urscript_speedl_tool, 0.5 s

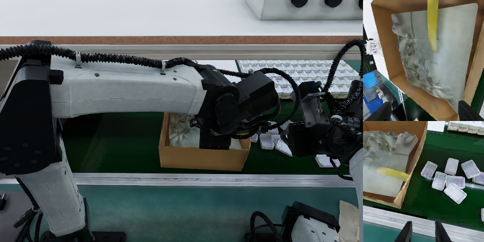R 256 377 351, -14 68 72, 98 0 18, 26. L 76 388 399, 3 74 67, -5 67 -74, 73. Camera 559, -1 68 73, 100 1 0

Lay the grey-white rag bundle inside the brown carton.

speedl(in_tool([0.000, 0.000, 0.000, 0.00, 0.00, 0.00]), a=5) # right
rq_move(183) # right
speedl(in_tool([0.003, 0.000, 0.004, -0.01, -0.01, 0.00]), a=5) # left
rq_move(57) # left
